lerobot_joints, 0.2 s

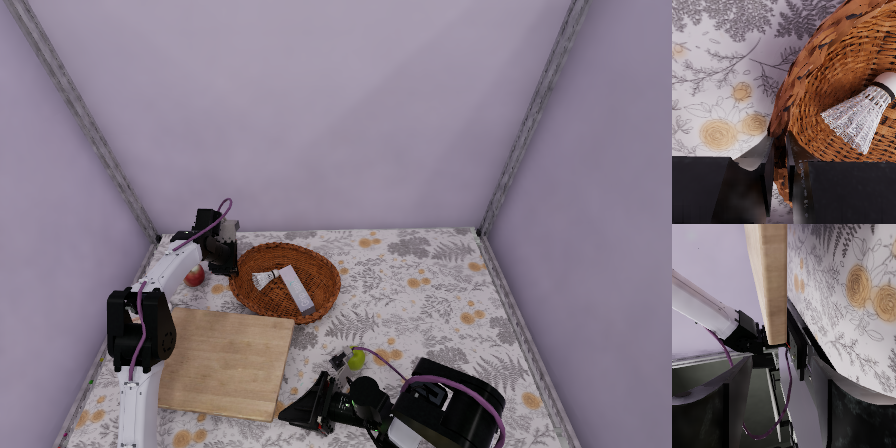R joints 52 105 16 76 -21 85, 148 42 85, 27 94 -21, -4 -21 -98, 51. L joints -4 139 121 -44 8 -1, 552 245 61, 47 -17 -87, -11 -98 13, 8. Camera -75 -62 885, 71 0 -71, -2 -100 -1
{"right_j1.pos": 52.2, "right_j2.pos": 105.2, "right_j3.pos": 15.9, "right_j4.pos": 76.2, "right_j5.pos": -21.1, "right_j6.pos": 84.6, "right_grip.pos": 61, "left_j1.pos": -3.7, "left_j2.pos": 138.7, "left_j3.pos": 121.5, "left_j4.pos": -44.3, "left_j5.pos": 7.9, "left_j6.pos": -1.2, "left_grip.pos": 9}

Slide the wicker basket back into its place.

{"right_j1.pos": 52.2, "right_j2.pos": 105.2, "right_j3.pos": 15.9, "right_j4.pos": 76.2, "right_j5.pos": -21.1, "right_j6.pos": 84.6, "right_grip.pos": 60, "left_j1.pos": -2.9, "left_j2.pos": 134.2, "left_j3.pos": 114.3, "left_j4.pos": -41.7, "left_j5.pos": 7.6, "left_j6.pos": -3.0, "left_grip.pos": 0}
